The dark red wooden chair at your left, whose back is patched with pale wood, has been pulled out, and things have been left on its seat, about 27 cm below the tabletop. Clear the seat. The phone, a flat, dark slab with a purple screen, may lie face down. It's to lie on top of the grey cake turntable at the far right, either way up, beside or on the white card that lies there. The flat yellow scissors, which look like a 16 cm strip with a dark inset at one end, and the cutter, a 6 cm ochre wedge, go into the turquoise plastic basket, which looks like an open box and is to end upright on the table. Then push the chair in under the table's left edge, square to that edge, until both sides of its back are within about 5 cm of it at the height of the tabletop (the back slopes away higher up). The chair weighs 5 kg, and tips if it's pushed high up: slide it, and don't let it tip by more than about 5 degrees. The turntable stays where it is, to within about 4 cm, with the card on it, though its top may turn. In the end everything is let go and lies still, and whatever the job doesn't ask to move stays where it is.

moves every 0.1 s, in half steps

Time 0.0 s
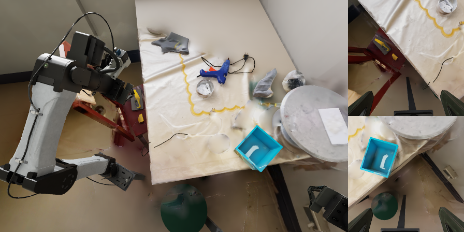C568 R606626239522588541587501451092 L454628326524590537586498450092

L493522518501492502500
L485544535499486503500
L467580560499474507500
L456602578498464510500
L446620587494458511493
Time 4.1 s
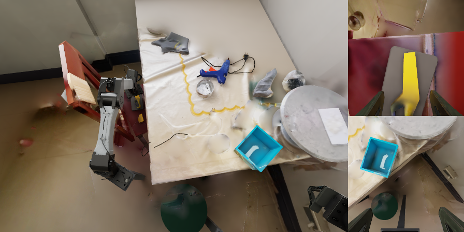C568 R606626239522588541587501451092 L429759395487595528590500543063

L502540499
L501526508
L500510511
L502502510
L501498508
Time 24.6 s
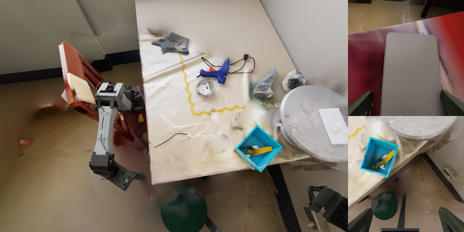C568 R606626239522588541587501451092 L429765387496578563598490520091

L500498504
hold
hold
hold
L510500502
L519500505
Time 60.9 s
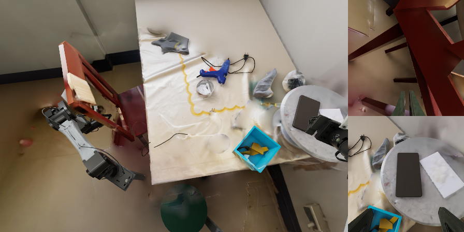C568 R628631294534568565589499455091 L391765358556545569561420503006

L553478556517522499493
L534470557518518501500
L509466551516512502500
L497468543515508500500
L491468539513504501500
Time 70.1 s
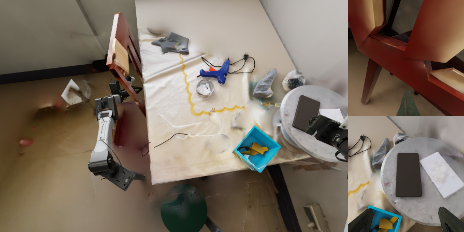C568 R628631294534568565589499455091 L441759408583528549556455430000

L494524485493496499500
L493518490493496499500
L495518489493496499500
L495518489493498499500
L494516492493498499500
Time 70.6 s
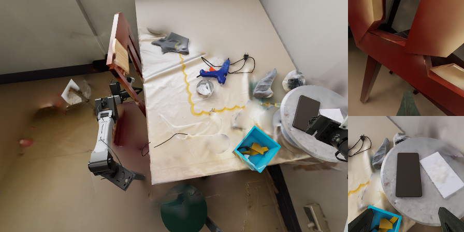C568 R628631294534568565589499455091 L441760407583528548556454431000

L493512494
L494510496
L495508498
L498508496
L499508498
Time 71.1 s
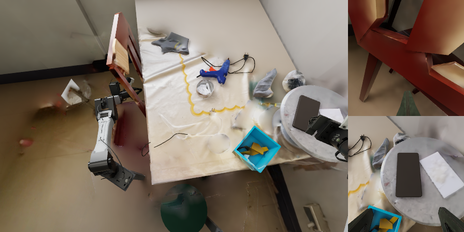C568 R628631294534568565589499455091 L440761407583528548556453432000

L501508497
L499506498
L499506498
L499506498
L501508497
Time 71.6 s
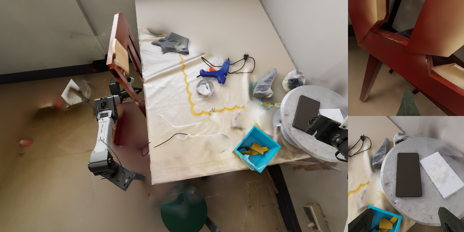C568 R628631294534568565589499455091 L440760407583528549556453432000

L500510496
L501510493
L501510493
L501510493
L501508493
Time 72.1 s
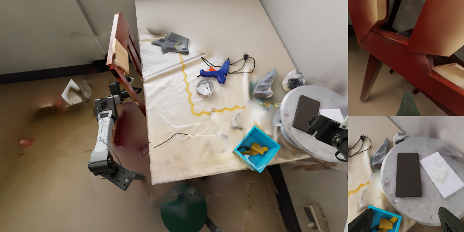C568 R628631294534568565589499455091 L440761407583528549556453432000

L502508495
L501504497
L501504497
hold
hold
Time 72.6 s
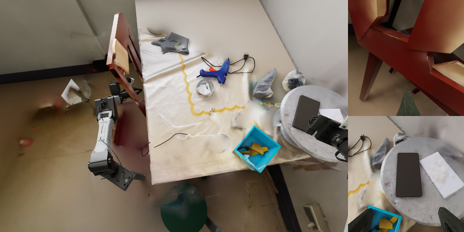C568 R628631294534568565589499455091 L440761407583528548556453432000

hold
L476500495497494499516
L450500491495490498516
L430498489492486497540
L418480503496484500540
L435468511500488500540
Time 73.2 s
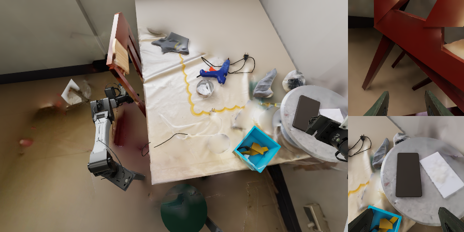C568 R628631294534568565589499455091 L430768401579531553561446441057

L452456521503492501540
L473446529508496503529
L486442532510498502511
L489440535512500503500
L490438537512500503500
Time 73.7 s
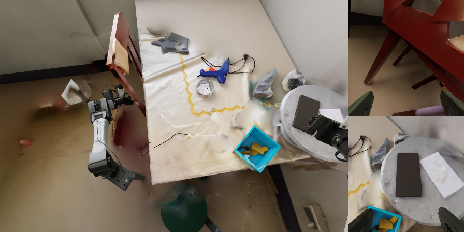C568 R628631294534568565589499455091 L426769399578532555562444444092

L490438537512500503500
L491438539511500504500
L492444536510502502500
L494460527507502501500
L499484512
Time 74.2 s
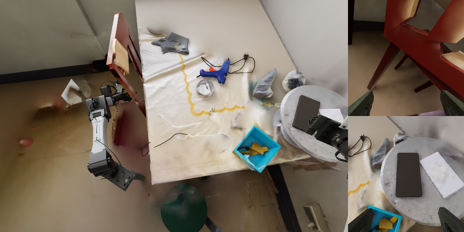C568 R628631294534568565589499455091 L425762404577531556563448442092

L502496504
hold
hold
hold
L503504497
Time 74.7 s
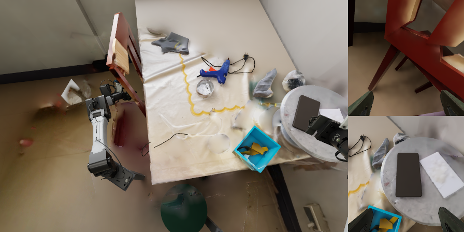C568 R628631294534568565589499455091 L424761405577530556563448442092

L504506494
L504508494
L503508492
L504508494
L504510494
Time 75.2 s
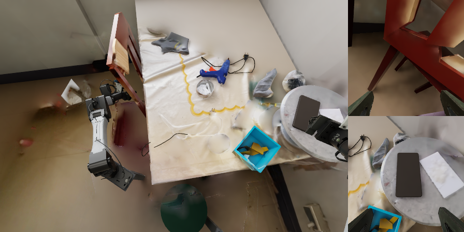C568 R628631294534568565589499455091 L425760405577530556562448441092

L502508495
L502508495
L502508495
L502508495
L502508495
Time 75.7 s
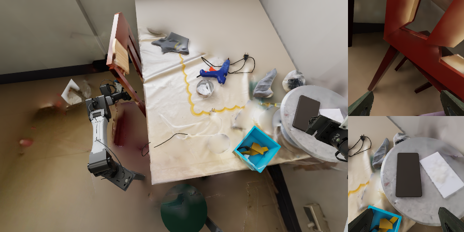C568 R628631294534568565589499455091 L425760405577530556562449441092

L502508495
L502508495
L502508495
L502508495
L502508495
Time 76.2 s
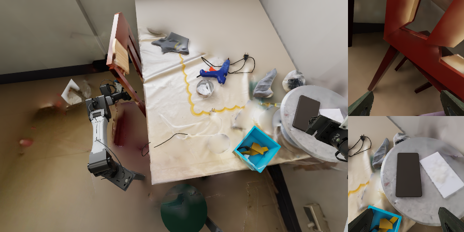C568 R628631294534568565589499455091 L425760405577530556562449441092

done
